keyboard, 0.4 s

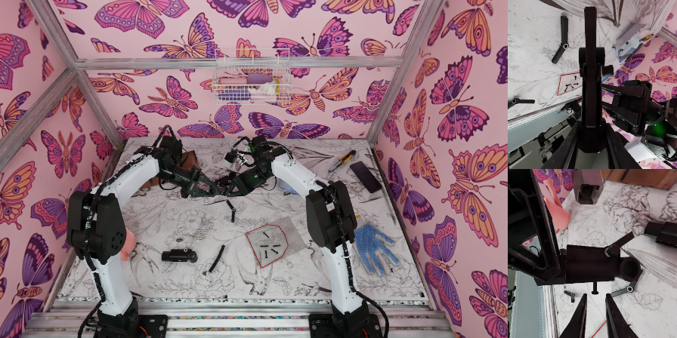R -83 753 497, -76 64 -13, 36 58 73, 20. L -138 719 484, 82 56 -7, 46 -60 65, 30. Camera 884, 0 78 62, 100 1 0

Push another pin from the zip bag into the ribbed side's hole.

R> x1 L> d1 s1 x30
